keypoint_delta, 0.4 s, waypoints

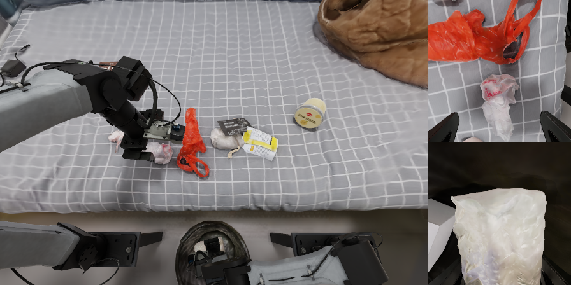R -32 1032 -105, -24 96 17, -14 -21 97, 77. L -169 470 208, 19 98 -4, -13 -1 -99, 91. Camera 1113, -1 91 41, 100 1 0

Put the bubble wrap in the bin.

R514515506505501512507500499 L500500500499500495500500504
